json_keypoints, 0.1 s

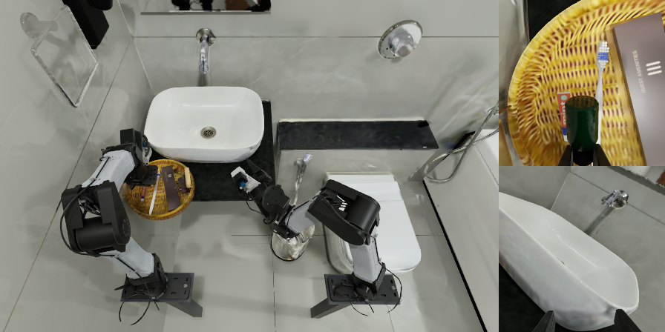R 342 52 166, 87 50 6, 40 -76 51, 48. L 326 396 88, 21 15 -97, 3 -99 -15, 17. Camera -151 20 905, 56 1 -83, 1 -100 -1
{"right": {"points": [238.1, -7.2, 158.6, 328.4, 78.3, 148.6, 355.7, 26.4, 183.2]}, "left": {"points": [300.5, 377.8, 203.4, 326.7, 377.6, 84.8, 325.6, 414.0, 90.2]}}

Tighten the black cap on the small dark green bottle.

{"right": {"points": [255.4, 7.4, 152.6, 334.3, 102.5, 135.8, 363.8, 61.8, 181.7]}, "left": {"points": [305.0, 366.9, 237.8, 327.9, 365.8, 119.6, 328.6, 387.3, 121.5]}}
